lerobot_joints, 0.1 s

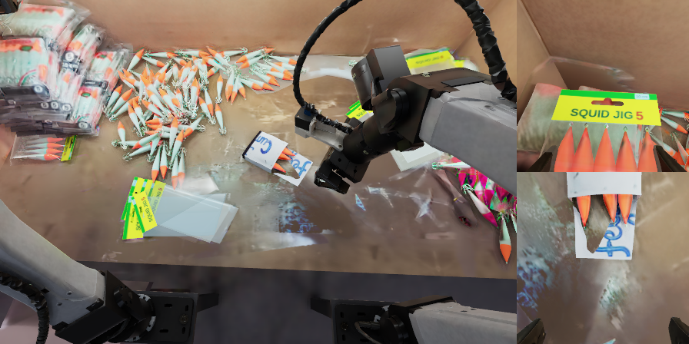R joints 14 88 60 -50 -13 -46, 286 -124 94, 14 26 -95, 87 -49 -1, 93. L joints 33 120 117 -32 17 12, 525 504 271, 82 17 -55, 20 -98 0, 69. Camera 56 -1 549, 42 4 -91, 4 -100 -2
{"right_j1.pos": 13.6, "right_j2.pos": 88.4, "right_j3.pos": 59.5, "right_j4.pos": -49.7, "right_j5.pos": -12.9, "right_j6.pos": -46.0, "right_grip.pos": 99, "left_j1.pos": 32.6, "left_j2.pos": 119.7, "left_j3.pos": 116.8, "left_j4.pos": -32.3, "left_j5.pos": 17.3, "left_j6.pos": 12.2, "left_grip.pos": 74}

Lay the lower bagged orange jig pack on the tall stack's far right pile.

{"right_j1.pos": 13.6, "right_j2.pos": 88.4, "right_j3.pos": 59.5, "right_j4.pos": -49.7, "right_j5.pos": -12.9, "right_j6.pos": -46.0, "right_grip.pos": 100, "left_j1.pos": 31.1, "left_j2.pos": 129.7, "left_j3.pos": 128.2, "left_j4.pos": -35.9, "left_j5.pos": 15.2, "left_j6.pos": 10.7, "left_grip.pos": 69}
